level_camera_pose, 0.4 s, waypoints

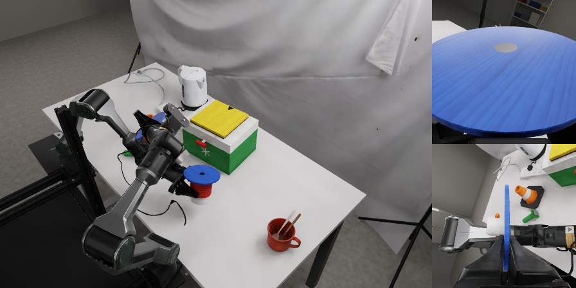R -191 661 788, -33 45 83, 59 78 -19, 5. L -60 917 775, 87 26 -42, -33 -32 -89, 74. Camera 1037, 0 68 74, 100 0 0
R452665447467545583559578481005 L485729444587526458467468411074

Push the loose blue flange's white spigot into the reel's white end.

R452665447467546583559578481000 L482716461593519467489430429062
